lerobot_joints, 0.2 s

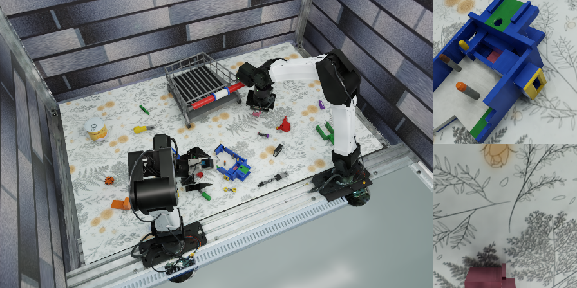R joints 26 111 79 -50 14 61, 362 -170 39, 20 -15 -97, -59 -81 0, 26. L joints -14 81 26 -18 54 97, 181 120 43, -3 -83 -56, -87 30 -39, 93. Camera -344 303 955, 55 -22 -81, -38 -92 0
{"right_j1.pos": 26.3, "right_j2.pos": 111.4, "right_j3.pos": 78.7, "right_j4.pos": -50.3, "right_j5.pos": 13.6, "right_j6.pos": 61.3, "right_grip.pos": 28, "left_j1.pos": -14.1, "left_j2.pos": 81.1, "left_j3.pos": 26.4, "left_j4.pos": -18.2, "left_j5.pos": 54.5, "left_j6.pos": 97.0, "left_grip.pos": 99}

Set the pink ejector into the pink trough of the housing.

{"right_j1.pos": 26.0, "right_j2.pos": 111.2, "right_j3.pos": 77.5, "right_j4.pos": -49.4, "right_j5.pos": 13.5, "right_j6.pos": 61.0, "right_grip.pos": 29, "left_j1.pos": -14.1, "left_j2.pos": 81.1, "left_j3.pos": 26.4, "left_j4.pos": -18.2, "left_j5.pos": 54.4, "left_j6.pos": 97.0, "left_grip.pos": 100}
